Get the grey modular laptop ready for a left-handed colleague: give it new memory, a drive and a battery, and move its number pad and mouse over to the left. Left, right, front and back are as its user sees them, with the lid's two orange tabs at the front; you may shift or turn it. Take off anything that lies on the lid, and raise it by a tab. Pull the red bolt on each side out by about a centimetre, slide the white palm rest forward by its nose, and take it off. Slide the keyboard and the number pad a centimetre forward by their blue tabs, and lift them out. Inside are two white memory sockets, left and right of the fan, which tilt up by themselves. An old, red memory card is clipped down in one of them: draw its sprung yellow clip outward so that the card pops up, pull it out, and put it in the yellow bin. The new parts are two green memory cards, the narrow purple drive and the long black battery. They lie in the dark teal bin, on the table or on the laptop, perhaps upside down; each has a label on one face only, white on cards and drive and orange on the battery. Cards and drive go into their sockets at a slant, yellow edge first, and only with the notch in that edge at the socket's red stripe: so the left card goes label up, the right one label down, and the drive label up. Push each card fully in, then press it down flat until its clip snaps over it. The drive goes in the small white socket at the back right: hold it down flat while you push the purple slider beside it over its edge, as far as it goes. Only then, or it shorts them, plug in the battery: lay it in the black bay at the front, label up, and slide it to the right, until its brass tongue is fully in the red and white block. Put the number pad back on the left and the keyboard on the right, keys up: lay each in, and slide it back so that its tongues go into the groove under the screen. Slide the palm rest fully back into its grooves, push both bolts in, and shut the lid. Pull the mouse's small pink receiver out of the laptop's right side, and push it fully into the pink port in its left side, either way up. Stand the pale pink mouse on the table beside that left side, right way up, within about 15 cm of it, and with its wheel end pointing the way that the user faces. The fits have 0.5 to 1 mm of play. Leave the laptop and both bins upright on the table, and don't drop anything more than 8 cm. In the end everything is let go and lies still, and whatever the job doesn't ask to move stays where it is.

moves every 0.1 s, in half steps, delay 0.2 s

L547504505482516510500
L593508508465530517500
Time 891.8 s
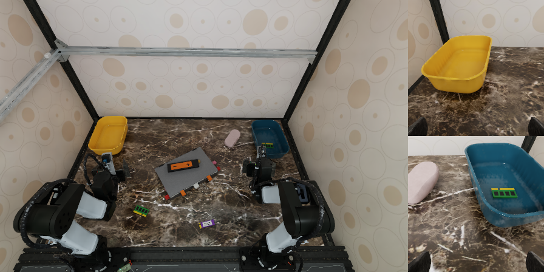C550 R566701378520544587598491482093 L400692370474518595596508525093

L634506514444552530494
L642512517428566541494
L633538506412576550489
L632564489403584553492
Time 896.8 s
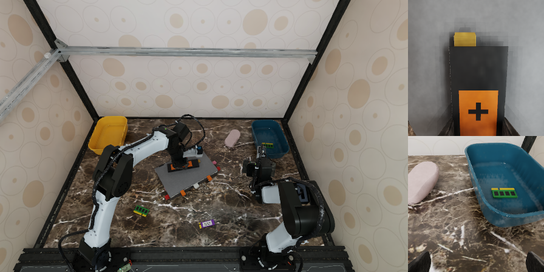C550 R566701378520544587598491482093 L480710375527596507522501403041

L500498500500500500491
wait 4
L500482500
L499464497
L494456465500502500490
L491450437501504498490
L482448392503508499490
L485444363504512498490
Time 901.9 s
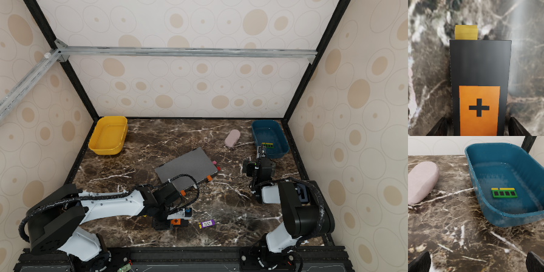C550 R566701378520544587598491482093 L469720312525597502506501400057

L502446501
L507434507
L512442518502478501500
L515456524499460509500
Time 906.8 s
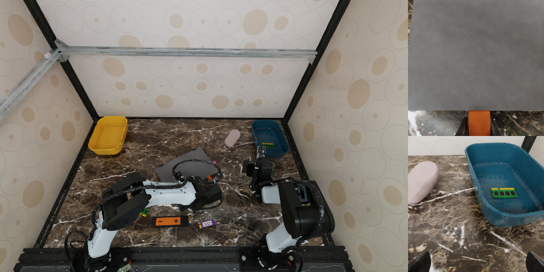C550 R566701378520544587598491482093 L479716341468580550584500554017

L498498499500500500495
L498498499500500500495
L498498499500500500495
L500498500500500500507
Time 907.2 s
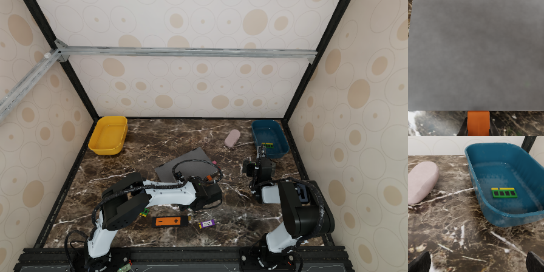C550 R566701378520544587598491482093 L479716341468580550584500554016

hold
L497462501502500501500
L496424502505500503500
L491386511507500504500
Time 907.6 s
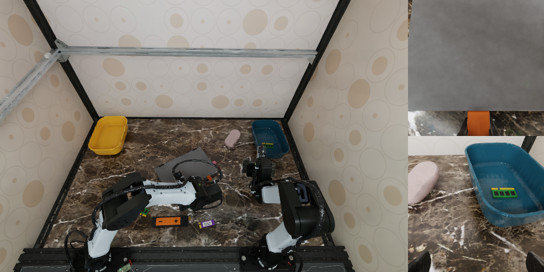C550 R566701378520544587598491482093 L479716341468580550584500554016

L485350519508500505500
L475332534512500503500
L468328546515500503500
L458336561518500505500
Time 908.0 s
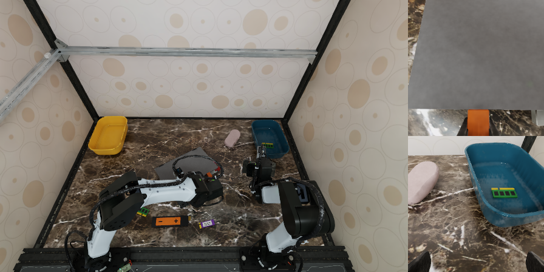C550 R566701378520544587598491482093 L479706341466580549584503555016

L451344571520502506500
L444354585522502507500
L436358597523502508500
L429368609526500508500
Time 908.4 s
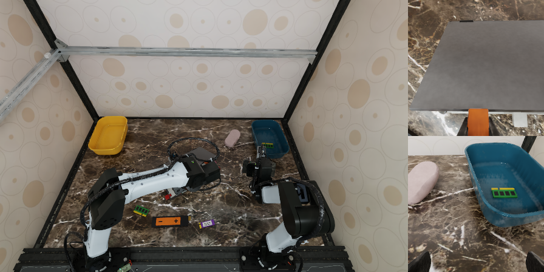C550 R566701378520544587598491482093 L474688349465580549584503554016

L423378617528500509500
L420398625529500510500
L415412633530500513500
L411430635529498514500
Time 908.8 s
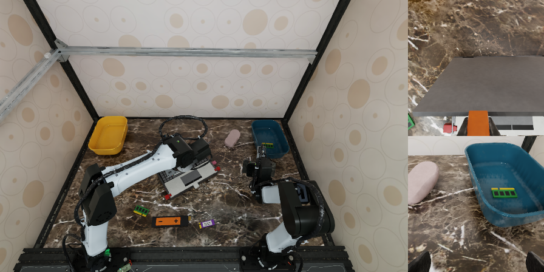C550 R566701378520544587598491482093 L467676360465579551584503554016

L411448635526498515500
L414470630523498515500
L415486629522498514500
L419504626521498516500
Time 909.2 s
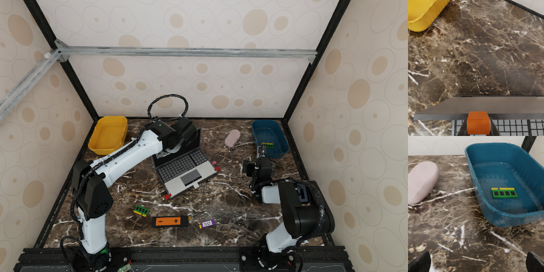C550 R566701378520544587598491482093 L455670380464574557584499553016

L421518623520498513500
L426536616518498512500
L429548611517498511500
L438554598517500511500
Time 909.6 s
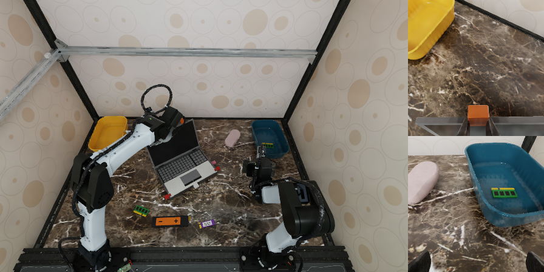C550 R566701378520544587598491482093 L444674397461569561584500554016

L446554589515500510500
L462530561513500509500
L474508543511500505500
L484486528512498503500
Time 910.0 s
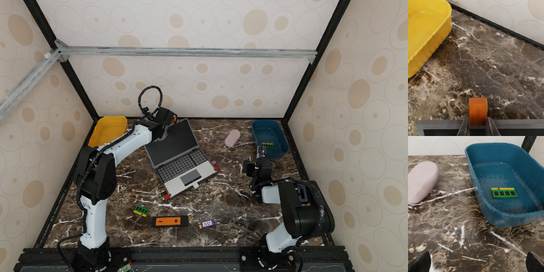C550 R566701378520544587598491482093 L437686408459566563584502554016

L485484523511498502500
L486484522511498502500
L486484522511498502500
L486486522511496502500
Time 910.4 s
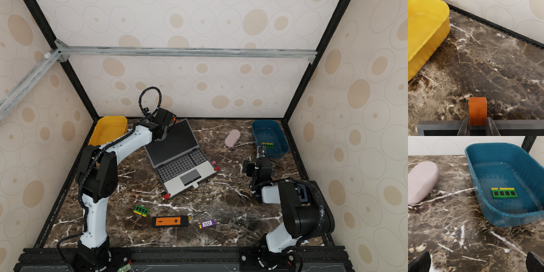C550 R566701378520544587598491482093 L437686408459565564585502553016

L485486519512496500500
L485486519510496499500
L485486519510496499500
L485486516510494499500
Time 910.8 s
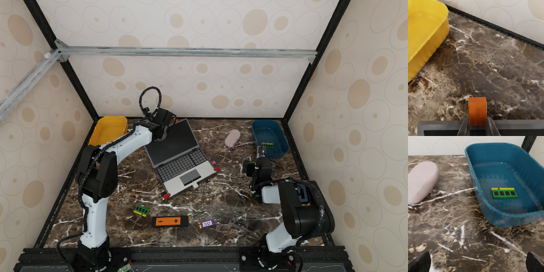C550 R566701378520544587598491482093 L437686409459565565586502552016

L486486515510494499500
R476506501480480482500 L486486515510494499490
R451512499460458462500 L486486515510494499490
R434510502444434447493 L488488511507494500514
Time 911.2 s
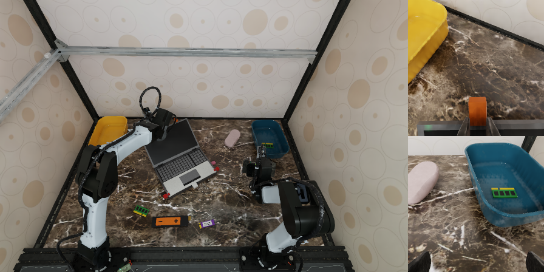C550 R565702378520546587598489483093 L437686409459564565586502551016

R424502503437418439493 L490490508506494499508
R428512493433406439486 L492494504504496498520
R431528478427398440489 L511500495499500497512
R433538468425390443484 L523484479499500497508
